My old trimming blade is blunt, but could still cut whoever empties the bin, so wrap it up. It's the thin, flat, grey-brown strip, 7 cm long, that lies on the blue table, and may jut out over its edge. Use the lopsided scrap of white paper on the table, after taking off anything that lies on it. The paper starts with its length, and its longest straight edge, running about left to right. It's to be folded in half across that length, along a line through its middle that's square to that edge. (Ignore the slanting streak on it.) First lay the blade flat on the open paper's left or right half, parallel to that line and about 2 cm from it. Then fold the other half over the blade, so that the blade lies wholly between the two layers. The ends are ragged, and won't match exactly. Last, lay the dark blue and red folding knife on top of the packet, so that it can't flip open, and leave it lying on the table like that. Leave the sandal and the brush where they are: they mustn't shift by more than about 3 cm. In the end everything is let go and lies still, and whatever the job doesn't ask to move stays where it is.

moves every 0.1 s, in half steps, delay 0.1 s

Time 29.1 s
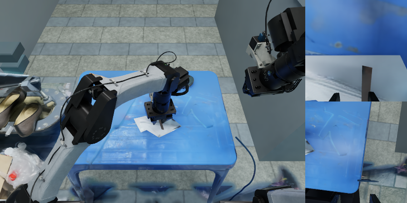C554 R562614339494591540599500517033 L502671349495600496596506526032

R459530499 L456434503518500494500
R461532500497504497500 L445444506518500496500
R451538504497502497500 L431454502519500499500
R433550503495498497500 L414454496518498501500
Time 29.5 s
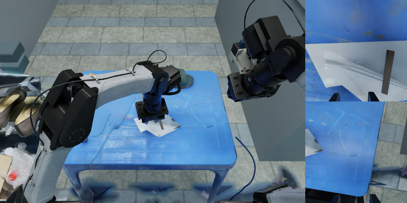C554 R552618339492592539598500521032 L494667346496600502597504525032

R456538501 L441452505517498498500
R456536501497502497500 L441452505519500499500
R450538503499500498500 L432458500521500499500
R435548503497498497500 L413456493520500501500
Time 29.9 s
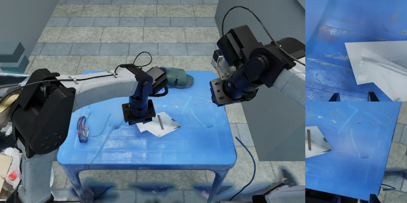C554 R543624339491592537597500525032 L483664343495600508597503525032

R456540501495500497500 L439456504519498499500
R456538501495502497500 L441456505519500499500
R448538503497500497500 L432462500518500501500
R433548503497496497500 L413460491520500503500
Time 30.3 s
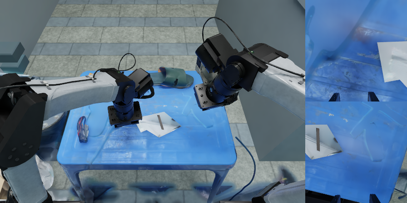C554 R533631340490594534596500528033 L472661341494599514597502526032

R454536500 L439462502518500501500
R456536501499500496500 L439462502518500501500
R448538503499498496500 L432466499518500501500
R431548502497496495500 L413464491520500503500
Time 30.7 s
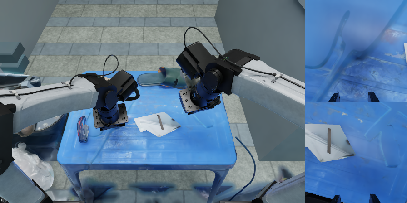C554 R524637340489594531595500532032 L461659338493598520596502526032

R452534502 L440464501518500501500
R448524507500500500500 L440466501518502503500
R439520513503498503500 L431470496518502503500
R420530512502494501500 L414468490519500505500
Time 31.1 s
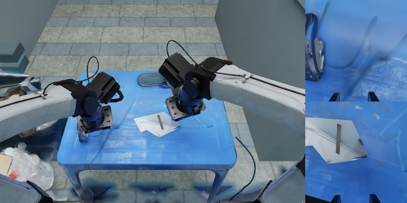C554 R516645339490596527593499536032 L450656336492596526596501526032

R442520509 L440468499516502502500
R439518511501498502500 L441470497515502504500
R432518515503498505500 L432474492515502504500
R420524512503496505500 L421472487517502505500
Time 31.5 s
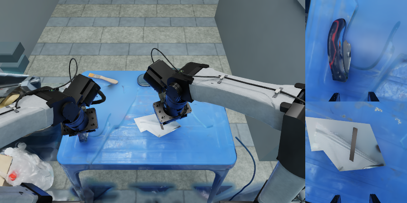C554 R507650340490596525592499539032 L439654333491594532596500527032

R438520506 L441472497518504503500
R445516506501498502500 L468478502512504503500
R448508509501498504500 L489486503506504502500
R448510509 L495488505
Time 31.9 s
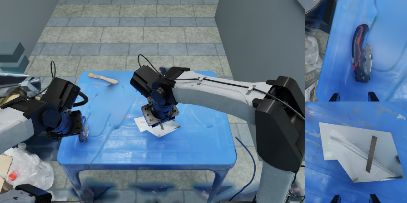C554 R500655340491597523591499542032 L433652332490592537597500526032

R453510506501498504500 L495488505
R458506503 L495488505
R460502504503498505500 L495488505
R462500504503498505500 L497488503
